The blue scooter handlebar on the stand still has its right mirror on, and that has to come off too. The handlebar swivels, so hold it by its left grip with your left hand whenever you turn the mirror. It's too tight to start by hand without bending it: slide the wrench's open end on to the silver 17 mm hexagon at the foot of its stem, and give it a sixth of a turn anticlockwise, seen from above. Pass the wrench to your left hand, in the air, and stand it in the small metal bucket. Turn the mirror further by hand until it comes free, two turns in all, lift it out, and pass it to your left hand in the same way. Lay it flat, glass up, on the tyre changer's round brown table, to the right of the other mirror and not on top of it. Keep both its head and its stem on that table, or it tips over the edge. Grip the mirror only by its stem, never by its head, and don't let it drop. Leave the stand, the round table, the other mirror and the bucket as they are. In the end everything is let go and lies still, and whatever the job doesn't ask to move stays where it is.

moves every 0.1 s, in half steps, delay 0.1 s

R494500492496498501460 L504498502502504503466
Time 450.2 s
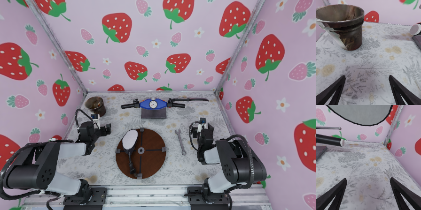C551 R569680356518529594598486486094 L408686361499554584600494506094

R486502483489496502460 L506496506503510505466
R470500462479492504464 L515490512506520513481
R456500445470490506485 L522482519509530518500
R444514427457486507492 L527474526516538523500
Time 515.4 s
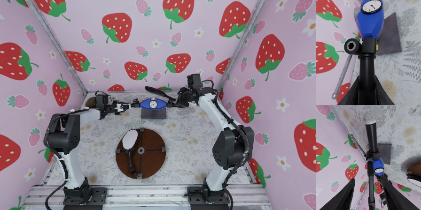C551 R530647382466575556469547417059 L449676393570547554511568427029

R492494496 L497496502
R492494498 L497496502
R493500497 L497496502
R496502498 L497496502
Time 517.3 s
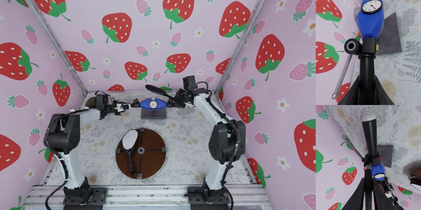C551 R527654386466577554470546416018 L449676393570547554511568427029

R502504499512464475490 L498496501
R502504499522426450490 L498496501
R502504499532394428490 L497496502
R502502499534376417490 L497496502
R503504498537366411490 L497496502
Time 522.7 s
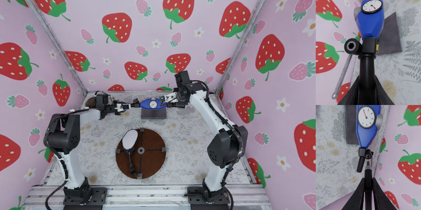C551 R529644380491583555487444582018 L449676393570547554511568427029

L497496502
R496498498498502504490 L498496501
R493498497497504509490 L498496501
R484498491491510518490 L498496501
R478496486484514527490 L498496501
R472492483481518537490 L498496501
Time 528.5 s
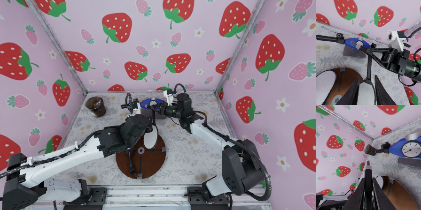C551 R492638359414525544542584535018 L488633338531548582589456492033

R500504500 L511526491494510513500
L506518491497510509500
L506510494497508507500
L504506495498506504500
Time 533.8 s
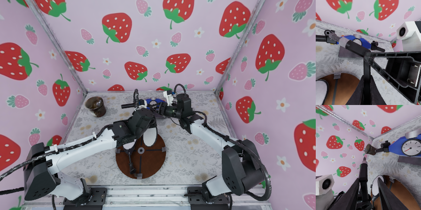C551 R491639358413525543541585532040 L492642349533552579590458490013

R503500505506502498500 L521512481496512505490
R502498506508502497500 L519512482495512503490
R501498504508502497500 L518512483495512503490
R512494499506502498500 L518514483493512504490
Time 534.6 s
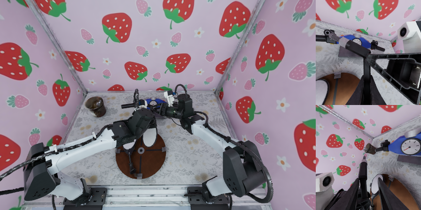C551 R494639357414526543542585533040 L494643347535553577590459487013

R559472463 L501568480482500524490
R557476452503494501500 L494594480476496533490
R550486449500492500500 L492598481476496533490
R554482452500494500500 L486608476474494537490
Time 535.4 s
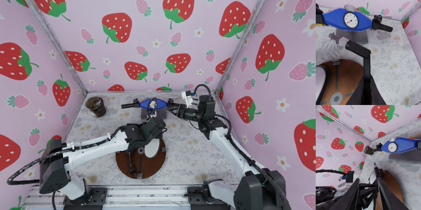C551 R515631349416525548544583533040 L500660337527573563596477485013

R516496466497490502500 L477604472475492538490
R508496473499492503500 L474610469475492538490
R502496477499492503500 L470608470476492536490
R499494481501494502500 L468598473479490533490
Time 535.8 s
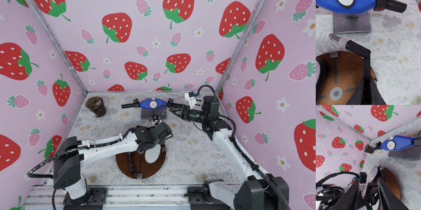C551 R517632347415526546543584533040 L501671332518582555598488486013

R499494484501494502500 L467592479483490528490
R499494484 L464582483487490523490
R500492486 L465574487492490520490
R499492488 L463572488492490520490
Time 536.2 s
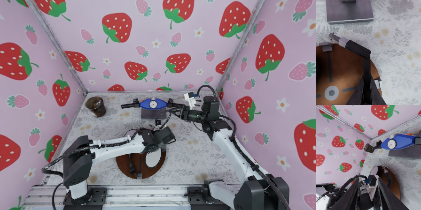C551 R517631346414526544543584534040 L502678329514585551599492486013

R499496491 L460570491493490519490
R499502496 L458572492492490520490
R501506497 L455572494493490519490
R500504500 L458570494493490519490
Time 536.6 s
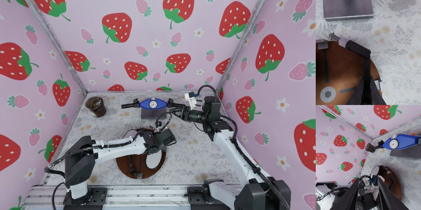C551 R517631345413525543542584535040 L502681329514585551599492486013

L457572493493492519490
L458566494493492519490
L458564494493492519490
L460562493493492519490
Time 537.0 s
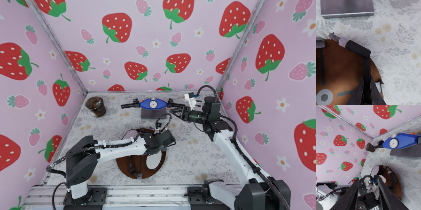C551 R517631345413525543542584535040 L502683328514585551599492486013

L458562494493492519490
L457560493493492519490
L454558492493492519490
L455556494492492520490
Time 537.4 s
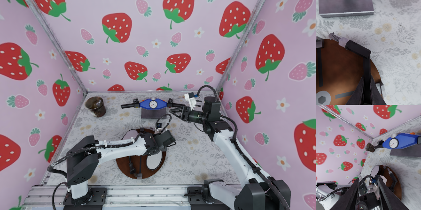C551 R517631345413525543542584535040 L503684328514585551599492486013

L455554494493492522490
L455552494494492521490
L458546494493492519490
L463530496496492515490
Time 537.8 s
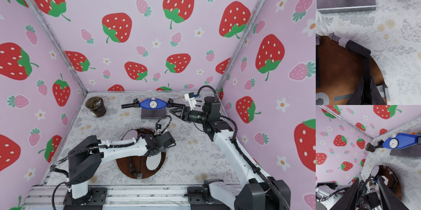C551 R517631345413525543542584535040 L501688328511586549599495487013

L477512501499494510490
L480512499499496510490
L481512501498496508490
L483512499498498508490
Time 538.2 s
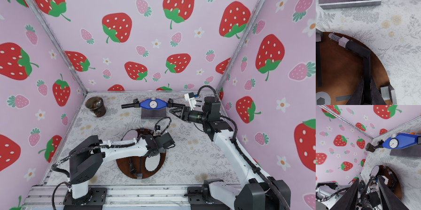C551 R517631345413525543542584535040 L499689327509587549599496489013

L484512498498500508490
L487512499498500508490
L489510498498500508490
L489510498497500507490
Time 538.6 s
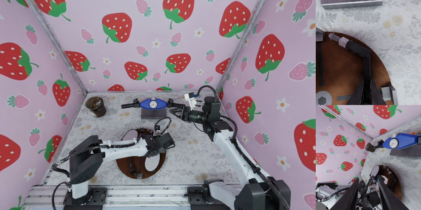C551 R517631345413525543542584535040 L499689327507587549599498490013

L492510498
L493510497
L493510497
L495510496498500504528
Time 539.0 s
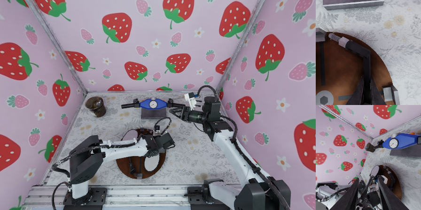C551 R517631345413525543542584535040 L498689327506587550599498490013

L495510496497500502528
L496510498497500502522
L500500500500500500500
L500500500
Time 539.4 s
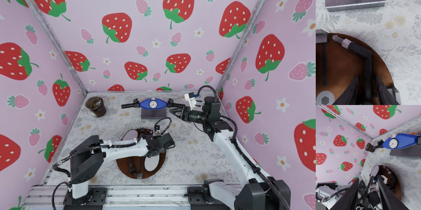C551 R517631345414525544542584534040 L498689328505586551600500490039

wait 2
L500490500
L500480500
L500450493
L503422486
L508390473503500493500
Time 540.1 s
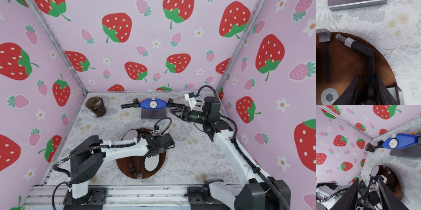C551 R517631345414525544542584534040 L495689327499588548599506490039

L518360466506500487500
L522358464508500483500
L521364469510500479500
L513396484510498479500
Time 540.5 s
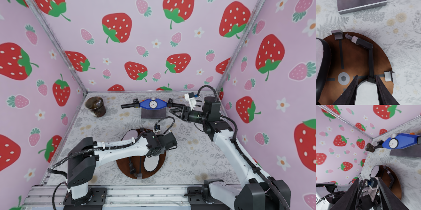C551 R517631345414525544542584534040 L495679322497588547599509490039

L513422494509498482500
L517436501508498480500
L524438503509500477500
L529438504511500476500
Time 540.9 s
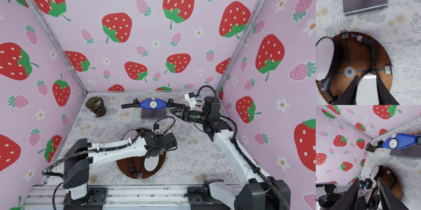C551 R517631345414525544542584534040 L493675320495588546599511491039

L529438504511500476500
L529442504511500476500
L522454504508500480500
L515476504505500489500
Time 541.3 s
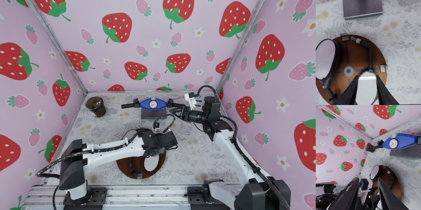C551 R517631345414525544542584534040 L496668320503587550600502491039

L507496503
L503508501
L500510500
L500510500
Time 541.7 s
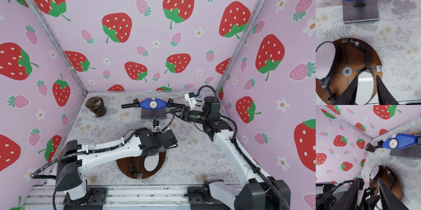C551 R517631345414525544542584534040 L497666321505586551600500491039

L499510498
L499510498
L499510498
L500510500
L498510501
L498508501
L499504498
L500502500
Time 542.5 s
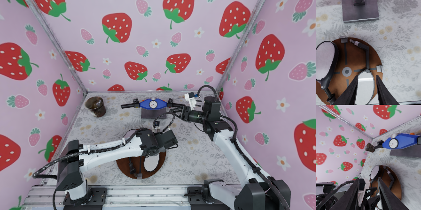C551 R517631345414525544542584534040 L497667321504586551600501491039

hold
hold
hold
hold
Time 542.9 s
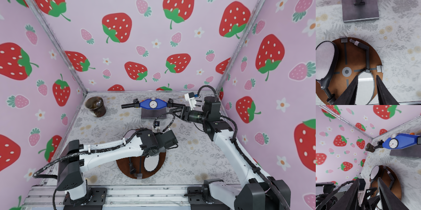C551 R517631345414525544542584534040 L497667321504586551600501491039

hold
hold
hold
hold
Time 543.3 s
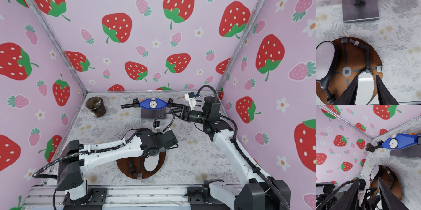C551 R517631345414525544542584534040 L497667321504586551600501491039

hold
hold
hold
hold
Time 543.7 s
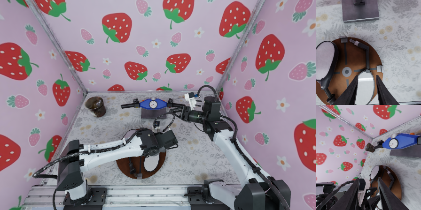C551 R517631345414525544542584534040 L497667321504586551600501491039

done
